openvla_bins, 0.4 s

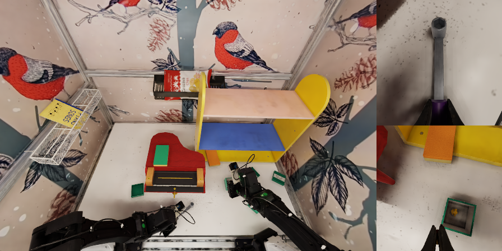R 210 294 787, -25 11 96, 95 -17 27, 6. L -65 446 750, 46 30 84, 57 62 -54, 18. Camera 875, 2 -67 -75

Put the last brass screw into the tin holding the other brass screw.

136 123 133 125 144 139 0 128 128 128 128 128 128 0
